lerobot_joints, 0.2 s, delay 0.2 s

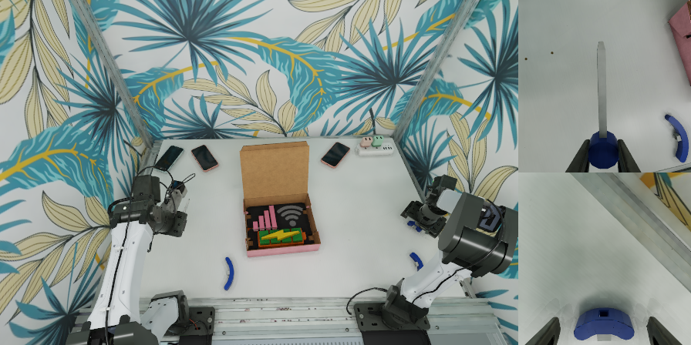R joints -32 98 54 -30 3 15, 285 -495 23, 18 -19 -96, -74 -67 -1, 73. L joints 8 59 55 -62 10 21, 234 310 171, 40 -10 -91, -26 -97 0, 23. Camera -128 65 859, 62 0 -78, -2 -100 -2
{"right_j1.pos": -31.8, "right_j2.pos": 97.7, "right_j3.pos": 54.4, "right_j4.pos": -30.1, "right_j5.pos": 3.4, "right_j6.pos": 15.4, "right_grip.pos": 78, "left_j1.pos": 8.2, "left_j2.pos": 59.1, "left_j3.pos": 54.6, "left_j4.pos": -61.6, "left_j5.pos": 9.6, "left_j6.pos": 21.1, "left_grip.pos": 25}

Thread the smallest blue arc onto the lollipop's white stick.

{"right_j1.pos": -31.7, "right_j2.pos": 97.6, "right_j3.pos": 53.0, "right_j4.pos": -29.8, "right_j5.pos": 3.4, "right_j6.pos": 15.0, "right_grip.pos": 79, "left_j1.pos": 8.2, "left_j2.pos": 59.1, "left_j3.pos": 54.6, "left_j4.pos": -61.6, "left_j5.pos": 9.6, "left_j6.pos": 21.1, "left_grip.pos": 17}
